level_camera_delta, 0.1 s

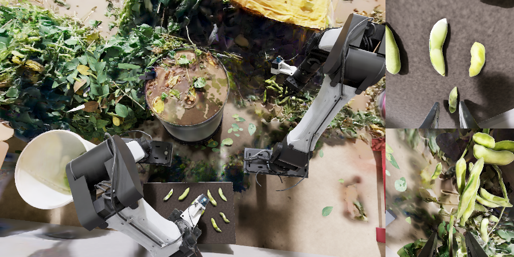R 340 811 339, -18 95 -24, 67 30 68, 35. L -70 744 -142, -2 100 3, 77 3 -64, 26. Camera 927, -5 97 23, 100 6 0

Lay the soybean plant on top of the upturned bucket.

R496505498500501501501 L496459527498498499505
